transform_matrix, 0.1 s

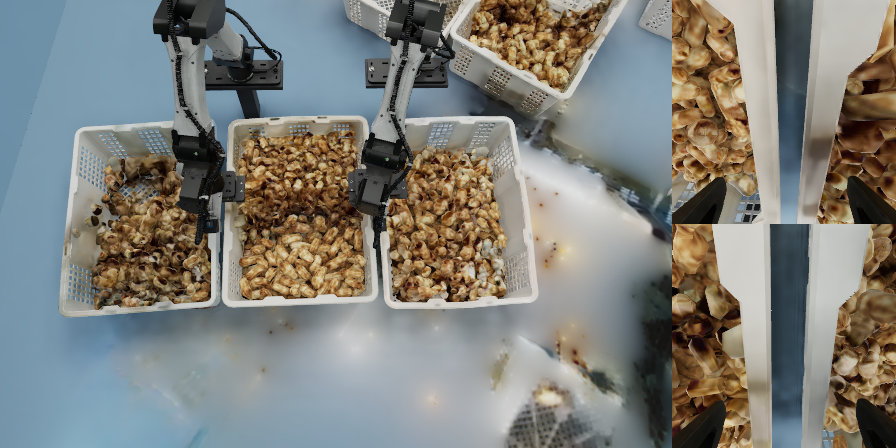R 335 -255 164, 10 -1 -100, 5 -100 1, 93. L 323 120 164, -3 3 -100, 2 -100 -3, 86. Camera 760 9 1292, -31 1 -95, 2 100 1
right matrix: 0.994 0.051 0.099 0.335 0.052 -0.999 -0.009 -0.255 0.099 0.014 -0.995 0.164; gripper: 0.093
left matrix: 1.000 0.017 -0.026 0.323 0.017 -0.999 0.032 0.120 -0.026 -0.032 -0.999 0.164; gripper: 0.086

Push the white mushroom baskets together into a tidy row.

right matrix: 0.992 0.034 0.124 0.343 0.033 -0.999 0.011 -0.254 0.125 -0.006 -0.992 0.154; gripper: 0.094
left matrix: 1.000 0.016 -0.005 0.330 0.016 -1.000 0.000 0.118 -0.005 0.000 -1.000 0.154
